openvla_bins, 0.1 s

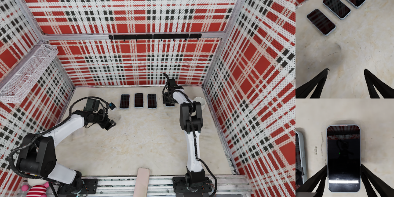R 172 22 1091, 2 28 96, 100 -1 -2, 74. L -241 140 901, 40 23 89, 71 54 -45, 86. Camera 881, 0 -64 -77

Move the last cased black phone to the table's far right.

128 126 129 131 128 128 166 128 128 128 128 128 128 230
